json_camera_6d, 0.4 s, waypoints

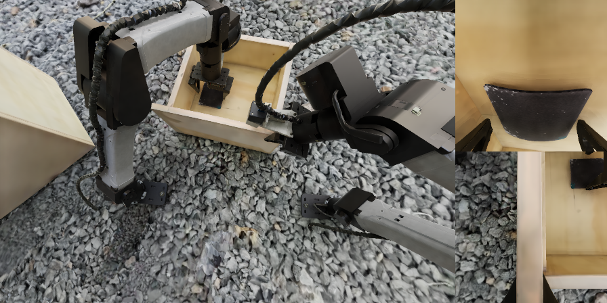R 103 -38 415, -46 6 89, 24 -95 19, 15. L -55 -201 584, -7 35 93, 97 24 -2, 89. Camera 557, -5 -20 -98
{"right": {"position": [0.103, -0.038, 0.415], "rotation": [-0.857, -0.298, -0.421, 0.239, -0.953, 0.188], "gripper": 0.015}, "left": {"position": [-0.055, -0.201, 0.584], "rotation": [0.227, -0.907, 0.355, 0.971, 0.237, -0.015], "gripper": 0.089}}

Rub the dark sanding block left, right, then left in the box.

{"right": {"position": [0.104, -0.037, 0.420], "rotation": [-0.863, -0.293, -0.412, 0.233, -0.954, 0.190], "gripper": 0.000}, "left": {"position": [-0.051, -0.204, 0.584], "rotation": [0.229, -0.913, 0.338, 0.972, 0.234, -0.027], "gripper": 0.088}}
